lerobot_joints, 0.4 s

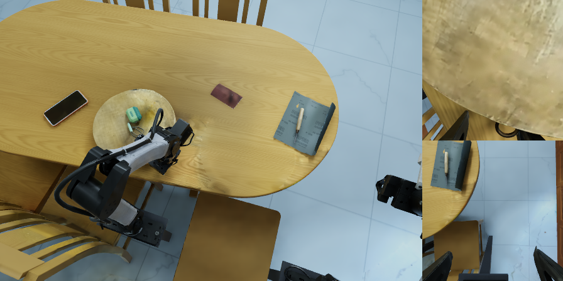R joints -13 78 98 -84 -6 -11, 279 -353 306, 47 1 -88, 0 -100 -1, 92. L joints -14 91 46 -48 -15 -90, 231 297 16, 1 26 -97, 97 -22 -5, 49. Camera -4 32 967, 36 12 -92, 32 -95 0
{"right_j1.pos": -13.2, "right_j2.pos": 77.9, "right_j3.pos": 98.2, "right_j4.pos": -83.6, "right_j5.pos": -6.2, "right_j6.pos": -10.9, "right_grip.pos": 100, "left_j1.pos": -13.6, "left_j2.pos": 91.3, "left_j3.pos": 45.9, "left_j4.pos": -47.9, "left_j5.pos": -14.6, "left_j6.pos": -90.4, "left_grip.pos": 54}

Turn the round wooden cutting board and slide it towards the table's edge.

{"right_j1.pos": -13.2, "right_j2.pos": 77.9, "right_j3.pos": 98.2, "right_j4.pos": -83.6, "right_j5.pos": -6.2, "right_j6.pos": -10.9, "right_grip.pos": 100, "left_j1.pos": -10.2, "left_j2.pos": 77.5, "left_j3.pos": 34.1, "left_j4.pos": -48.8, "left_j5.pos": -15.6, "left_j6.pos": -76.7, "left_grip.pos": 53}
